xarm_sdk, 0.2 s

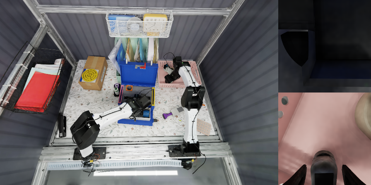R 539 -282 24, 18 11 -98, 48 -87 -1, 61. L 254 8 51, 25 -1 -97, -9 -100 -1, 49. Camera 1 1 850, 46 -2 -89, -3 -100 1
right.set_servo_cartesian([539.2, -281.9, 23.7, -179.6, -12.2, 28.9])
right.set_gripper_position(561)
left.set_servo_cartesian([254.1, 7.6, 51.1, -179.3, -14.2, -5.5])
left.set_gripper_position(454)

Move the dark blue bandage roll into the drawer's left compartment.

right.set_servo_cartesian([539.1, -281.9, 23.6, -179.6, -12.2, 28.9])
right.set_gripper_position(567)
left.set_servo_cartesian([252.9, 9.4, 77.5, -179.5, -14.4, -5.4])
left.set_gripper_position(447)
